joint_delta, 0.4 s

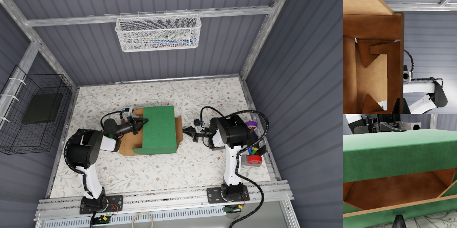R joints 5 126 35 80 -75 -9, 333 -117 54, 18 98 -5, 98 -18 -5, 0. L joints -12 117 40 77 59 -91, 377 76 122, 33 -95 0, 0 0 100, 2. Camera -87 -37 962, 51 -2 -86, -7 -100 -1

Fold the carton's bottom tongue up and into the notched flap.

R583475518519561525500 L481504504458525507498
